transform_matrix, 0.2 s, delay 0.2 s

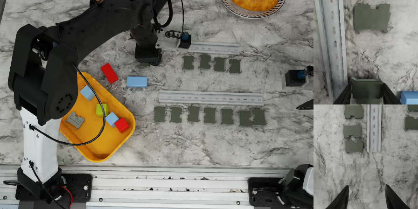R 228 -325 92, 2 39 -92, 100 -3 1, 53. L 376 40 29, 1 -19 -98, -100 5 -2, 46. Camera 7 -6 712, 30 6 -95, 2 -100 -5
right matrix: 0.022 1.000 0.016 0.228 0.919 -0.027 0.394 -0.325 0.394 0.006 -0.919 0.092; gripper: 0.053
left matrix: -0.051 -0.999 0.012 0.376 -0.980 0.047 -0.195 0.040 0.194 -0.022 -0.981 0.029; gripper: 0.046

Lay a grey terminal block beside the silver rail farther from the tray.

right matrix: 0.022 1.000 0.014 0.228 0.918 -0.026 0.395 -0.325 0.395 0.004 -0.919 0.092; gripper: 0.054
left matrix: -0.064 -0.998 -0.009 0.373 -0.975 0.065 -0.212 0.037 0.212 -0.005 -0.977 0.026; gripper: 0.036
